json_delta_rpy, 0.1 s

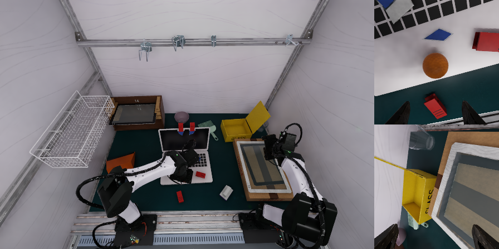R 344 -391 172, 73 -6 -68, -67 -22 -71, 86. L 188 74 83, 9 -6 -99, -26 -97 4, 63. Camera -134 52 890, 66 0 -75, -1 -100 0

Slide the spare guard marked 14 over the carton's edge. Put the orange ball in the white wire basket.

{"right": {"position": {"x": -5.1, "y": 6.4, "z": -0.6}, "rotation": {"roll": -2.7, "pitch": 3.9, "yaw": 2.9}, "grip": 0.98}, "left": {"position": {"x": 2.7, "y": 0.1, "z": -0.7}, "rotation": {"roll": 0.2, "pitch": 0.0, "yaw": -1.2}, "grip": 0.68}}
